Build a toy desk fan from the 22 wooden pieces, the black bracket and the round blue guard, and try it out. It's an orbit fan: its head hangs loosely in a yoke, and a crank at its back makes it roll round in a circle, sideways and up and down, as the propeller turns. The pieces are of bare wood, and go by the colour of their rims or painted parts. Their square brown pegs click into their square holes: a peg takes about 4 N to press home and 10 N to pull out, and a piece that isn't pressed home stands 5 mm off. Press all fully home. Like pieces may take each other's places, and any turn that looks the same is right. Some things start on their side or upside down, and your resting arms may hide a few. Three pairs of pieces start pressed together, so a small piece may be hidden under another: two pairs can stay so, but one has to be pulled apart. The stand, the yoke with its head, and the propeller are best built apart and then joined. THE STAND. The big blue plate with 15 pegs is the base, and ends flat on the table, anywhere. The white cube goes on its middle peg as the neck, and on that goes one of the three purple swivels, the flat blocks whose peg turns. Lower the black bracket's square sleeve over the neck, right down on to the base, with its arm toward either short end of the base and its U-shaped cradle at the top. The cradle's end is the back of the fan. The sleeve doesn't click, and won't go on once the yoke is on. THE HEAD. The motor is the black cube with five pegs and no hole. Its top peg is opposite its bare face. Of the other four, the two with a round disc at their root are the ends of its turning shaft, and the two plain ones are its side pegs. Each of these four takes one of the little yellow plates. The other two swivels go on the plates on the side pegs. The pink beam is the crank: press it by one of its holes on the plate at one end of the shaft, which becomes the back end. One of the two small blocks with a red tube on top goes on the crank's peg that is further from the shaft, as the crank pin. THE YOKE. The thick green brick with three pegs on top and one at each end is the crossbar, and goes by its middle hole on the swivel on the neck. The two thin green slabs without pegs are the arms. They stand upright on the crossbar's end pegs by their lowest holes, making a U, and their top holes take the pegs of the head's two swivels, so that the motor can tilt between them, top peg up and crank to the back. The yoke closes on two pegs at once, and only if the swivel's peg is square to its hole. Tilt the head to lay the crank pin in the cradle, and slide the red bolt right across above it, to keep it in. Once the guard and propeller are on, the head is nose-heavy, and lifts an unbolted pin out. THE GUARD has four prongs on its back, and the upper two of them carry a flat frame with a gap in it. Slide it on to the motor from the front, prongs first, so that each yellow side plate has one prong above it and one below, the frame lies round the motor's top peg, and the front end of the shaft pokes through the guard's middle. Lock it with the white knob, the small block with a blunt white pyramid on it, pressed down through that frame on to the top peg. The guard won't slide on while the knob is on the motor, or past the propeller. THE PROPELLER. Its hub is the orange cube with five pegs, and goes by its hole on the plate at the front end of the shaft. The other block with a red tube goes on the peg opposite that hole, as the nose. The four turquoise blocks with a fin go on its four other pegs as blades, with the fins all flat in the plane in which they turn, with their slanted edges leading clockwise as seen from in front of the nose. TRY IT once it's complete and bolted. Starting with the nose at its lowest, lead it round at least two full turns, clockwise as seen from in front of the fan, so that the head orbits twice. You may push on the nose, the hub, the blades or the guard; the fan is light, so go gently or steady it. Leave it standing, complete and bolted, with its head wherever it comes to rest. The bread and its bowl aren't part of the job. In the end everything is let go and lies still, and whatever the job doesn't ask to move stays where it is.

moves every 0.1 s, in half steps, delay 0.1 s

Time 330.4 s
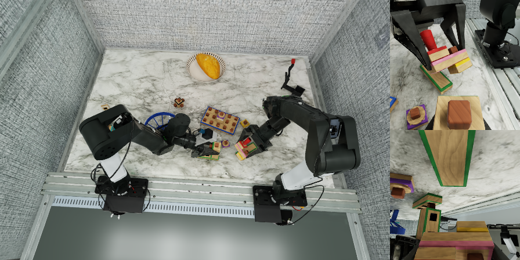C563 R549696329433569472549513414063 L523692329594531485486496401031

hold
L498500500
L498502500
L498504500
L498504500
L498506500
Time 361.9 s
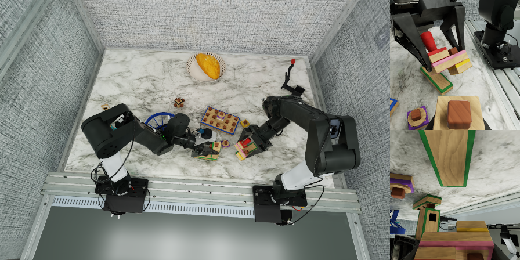C563 R550696330433569472549513414063 L522692329595529485485497401031

L496508498
L496508498
L496510498
L496512498
L496516498
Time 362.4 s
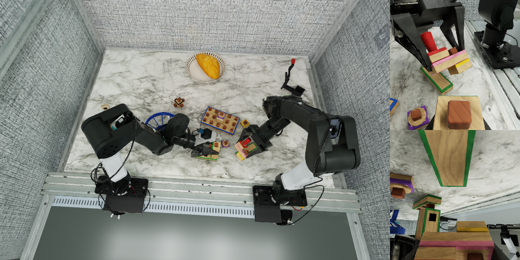C563 R550696330433569472549513414063 L522692329595528485485497401031

L496516498
L500516500
L500518500496498506490
L500518500496498506490
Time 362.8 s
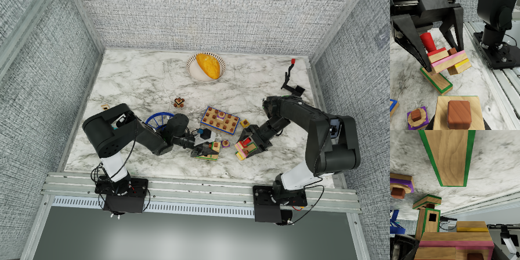C563 R550696330433569472549513414063 L522692329595527484484497401031

L500518500496498506490
L500518500496498506490
L500518500496498506490
L500518500496498506490
